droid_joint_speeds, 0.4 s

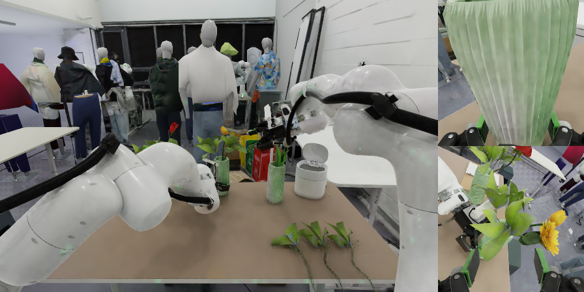R joints 40 14 -36 -102 82 115 -135, 682 -148 286, 29 87 -41, 88 -6 48, 75. L joints -64 51 42 -87 -153 154 128, 743 -30 47, 75 -57 -35, -61 -80 0, 73. Camera -304 -32 606, 94 1 -33, 1 -100 -1

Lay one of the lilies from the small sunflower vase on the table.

[-0.02, 0.21, 0.17, 0.07, 0.35, 0.08, -0.20, 0.10, 0.00, 0.00, 0.00, 0.00, 0.00, 0.00, 0.00, 0.61]
